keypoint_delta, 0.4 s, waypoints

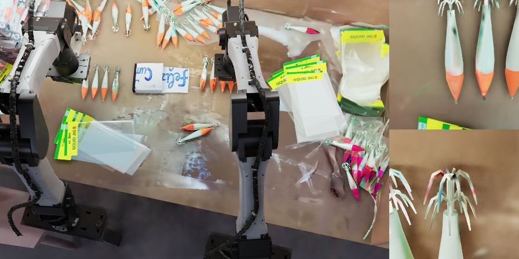R 102 1152 518, 0 100 -1, 100 0 -4, 14. L -301 1071 480, 0 100 -1, 100 0 -9, 20. Camera 1168, 0 95 31, 100 0 0

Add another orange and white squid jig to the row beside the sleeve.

R500497500485500501515500500 L502501500505500498496500500
